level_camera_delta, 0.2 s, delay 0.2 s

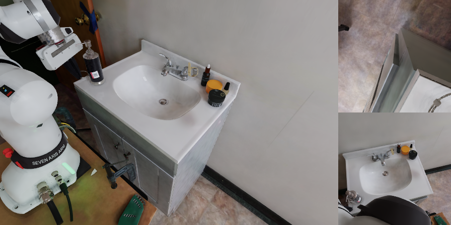R -384 490 681, 30 95 -7, 24 -1 97, 4. Camera 534, 5 72 69, 100 -6 0

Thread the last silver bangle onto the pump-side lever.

R501487493499498498496
